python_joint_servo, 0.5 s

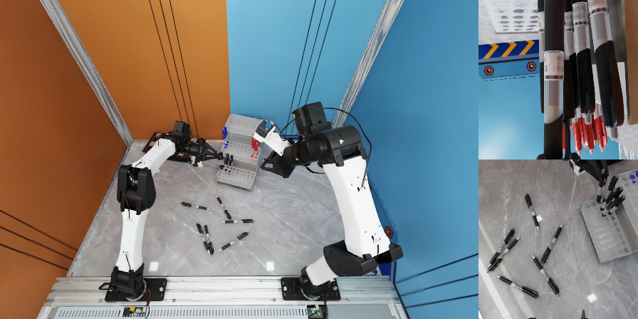R joints 19 87 125 -91 -24 -28, 264 -138 397, 36 56 -74, 83 -56 -3, 27. L joints -12 135 122 -45 66 -117, 491 43 179, 1 -93 -36, 100 -3 10, 15. Camera -126 -55 878, 65 0 -76, 0 -100 0
right.servo_j([0.334, 1.524, 2.178, -1.588, -0.427, -0.496])
right.gripper.move(0.027)
left.servo_j([-0.214, 2.350, 2.128, -0.780, 1.145, -2.040])
left.gripper.move(0.015)

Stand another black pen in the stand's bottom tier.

right.gripper.move(0.028)
left.servo_j([-0.225, 2.435, 2.182, -0.792, 1.119, -2.034])
left.gripper.move(0.000)
